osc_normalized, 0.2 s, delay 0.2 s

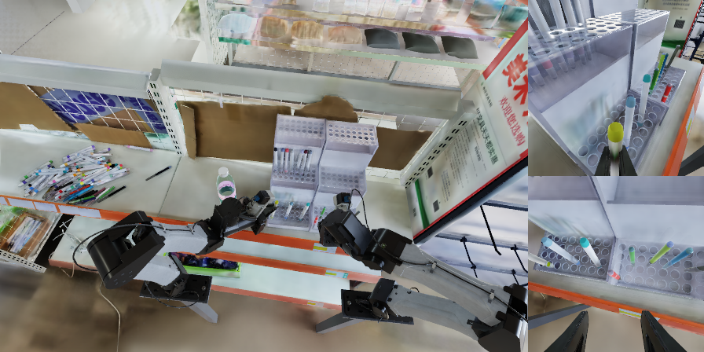R 185 -135 147, 61 23 -76, 14 -97 -19, 48. L 241 32 122, 57 -77 -28, -81 -59 -1, 9. Camera -157 44 926, 54 3 -84, 9 -100 2

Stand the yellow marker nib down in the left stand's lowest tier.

[0.000, 0.000, 0.000, 0.000, 0.000, 0.000, -0.06, -0.004, 0.005, -0.010, 0.003, 0.009, 0.001, 0.43]
